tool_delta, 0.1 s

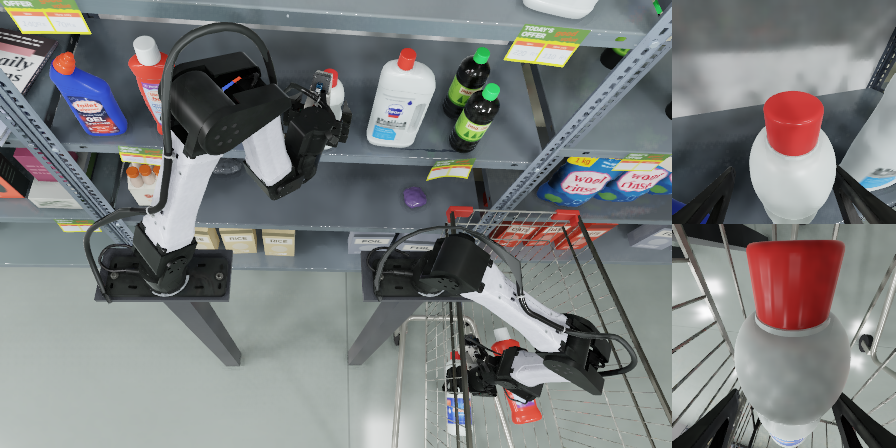R 441 1246 109, -22 96 -16, 97 22 -3, 80. L 35 719 609, 21 21 96, 98 1 -21, 85. Camera 476, 8 90 42, 100 -9 0

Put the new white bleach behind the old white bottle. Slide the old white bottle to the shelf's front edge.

R499504510500499499499 L491507507497498501499
